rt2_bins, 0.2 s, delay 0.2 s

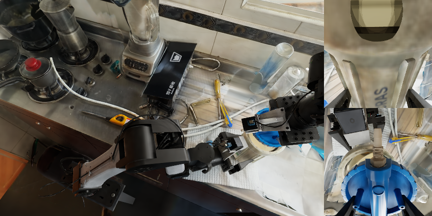R 315 -213 240, 22 1 -98, 86 46 20, 65. L 292 -193 78, 61 -79 -5, -79 -61 0, 81. Camera 14 -14 706, 44 19 -88, 38 -92 0

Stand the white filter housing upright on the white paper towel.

0 122 127 127 128 128 128 191 128 128 128 128 128 128 147
